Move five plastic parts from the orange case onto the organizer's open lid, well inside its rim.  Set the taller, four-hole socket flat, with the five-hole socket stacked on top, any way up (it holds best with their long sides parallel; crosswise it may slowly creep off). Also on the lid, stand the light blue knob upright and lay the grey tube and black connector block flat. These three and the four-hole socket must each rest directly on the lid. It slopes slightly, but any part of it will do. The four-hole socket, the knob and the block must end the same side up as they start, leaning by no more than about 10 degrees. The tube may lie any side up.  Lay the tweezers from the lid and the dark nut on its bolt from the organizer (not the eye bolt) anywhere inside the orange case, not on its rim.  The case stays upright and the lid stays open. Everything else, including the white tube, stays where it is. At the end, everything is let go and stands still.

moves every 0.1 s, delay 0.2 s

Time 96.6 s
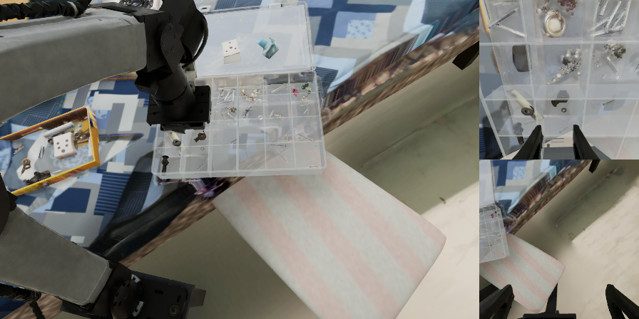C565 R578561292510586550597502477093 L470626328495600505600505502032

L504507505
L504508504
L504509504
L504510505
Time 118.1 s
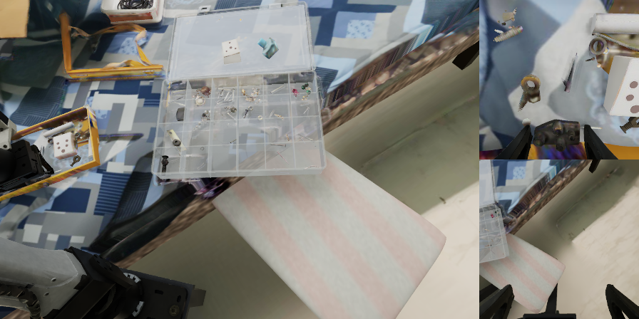C565 R578561292510586550597502477093 L388636312491599513591503542055

L501502498
L502502498
L502502498
L501502499
L501502499
L501502499
L501502499
L501502499
L501502499
L501502499
L501502499
L501501499
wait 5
L500501499500499500495
L500501499500499500495
L501501500500499500491
L502501499499500500491
L502501499499500500491
L502501499499500500491
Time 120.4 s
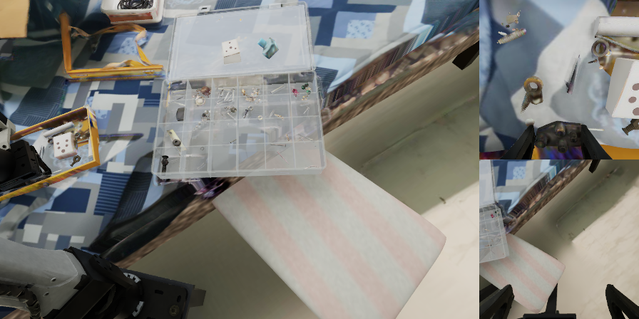C565 R578561292510586550597502477093 L387636312490599514591503542046

L502499499499500500491
L502499499499500500491
L502499499499500500491
L502499499499500500491
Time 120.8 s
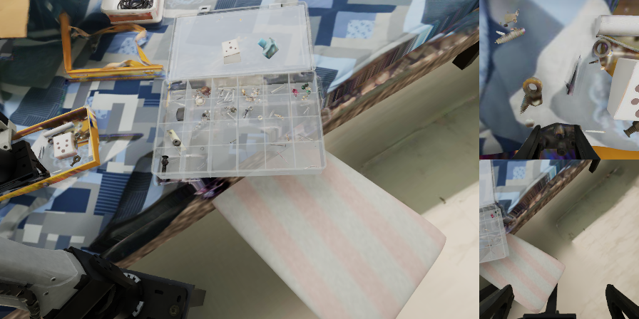C565 R578561292510586550597502477093 L387636312490599513591503542034

L502499499499500500495
L502499499499500500495
L502499499499500500495
L501499498499499500506
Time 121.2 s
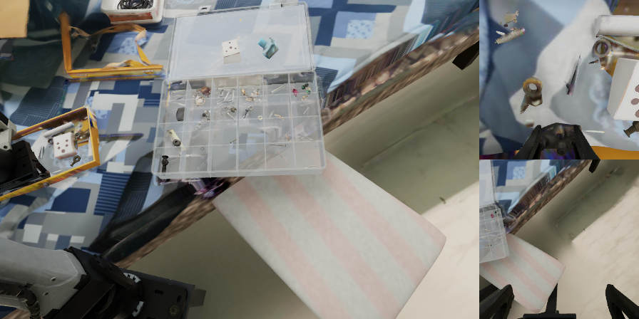C565 R578561292510586550597502477093 L387636312490599513591503542033

L501499498
L501499498
L501499498
L501499498
L501499498
L501499498
L501499498
L501490500
L501481502
L500467504
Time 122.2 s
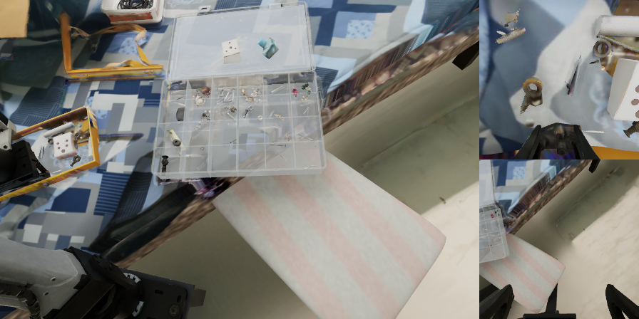C565 R578561292510586550597502477093 L387636313490599513590503543033

L497455507
L502443514502504501500
L511437520503508502500
L522448525502509501500
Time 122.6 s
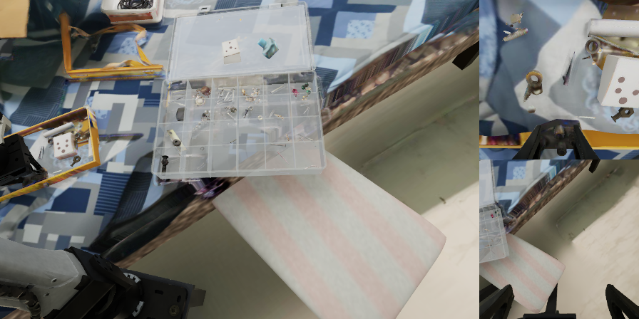C565 R578561292510586550597502477093 L388630313493599510590502543033

L529460527502507501500
L531471527501505500500
L520479520502503501500
L517480523503501502500
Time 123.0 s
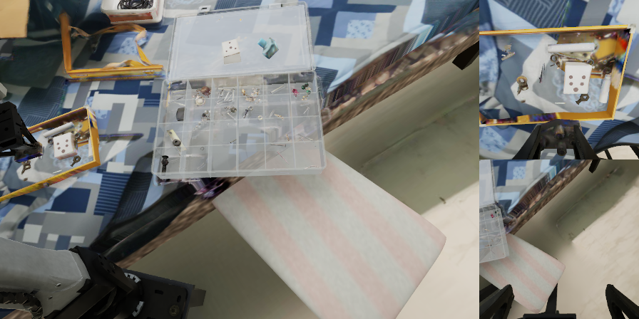C565 R578561292510586550597502477093 L396617320494599510594502534033

L519482528504501502500
L524482534505502502500
L518486530505502502500
L517490529504501502500
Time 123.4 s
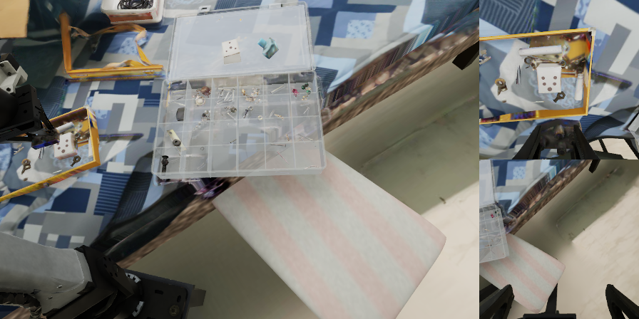C565 R578561292510586550597502477093 L405614325495600508595502531033

L519494531503500501500
L525494537503501501500
L519494531504501501500
L519493531504501501500
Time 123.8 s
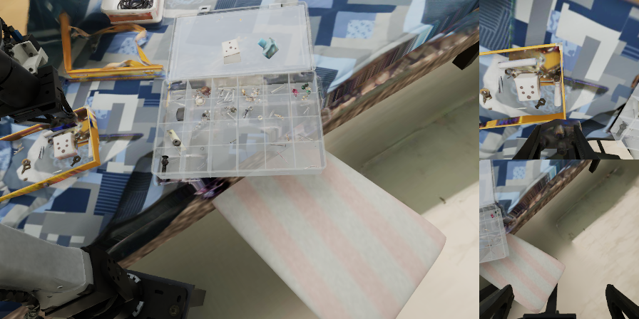C565 R578561292510586550597502477093 L412612331495600508596503528033

L520493532504501501500
L525493539504502501500
L521495532504502500500
L521495531504502500500
